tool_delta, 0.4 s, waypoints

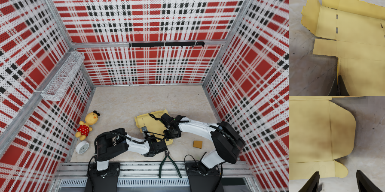R 170 837 314, 1 100 5, 96 -2 27, 61. L 12 855 326, -6 66 75, 94 -22 26, 2. Camera 884, -2 77 64, 100 2 0

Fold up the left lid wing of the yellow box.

R487503515499494500501 L500500500500500500498
